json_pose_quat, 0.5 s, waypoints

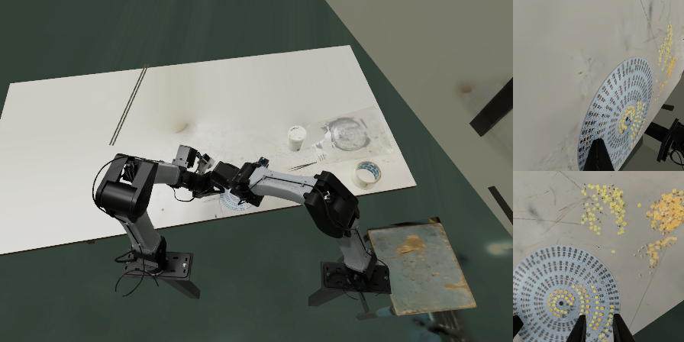R 250 32 54, 37 -9 -93, -41 -91 -8, 24. L 270 139 14, 11 -71 -70, 5 -70 72, 0. Camera -182 4 1000, 48 1 -88, 6 -100 2
{"right": {"position": [0.250, 0.032, 0.054], "rotation": [0.003, 0.957, -0.216, 0.192], "gripper": 0.024}, "left": {"position": [0.270, 0.139, 0.014], "rotation": [0.387, 0.920, 0.047, 0.040], "gripper": 0.000}}

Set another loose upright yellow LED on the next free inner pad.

{"right": {"position": [0.290, 0.012, 0.061], "rotation": [0.060, 0.929, -0.319, 0.176], "gripper": 0.025}, "left": {"rotation": [0.388, 0.920, 0.046, 0.040]}}
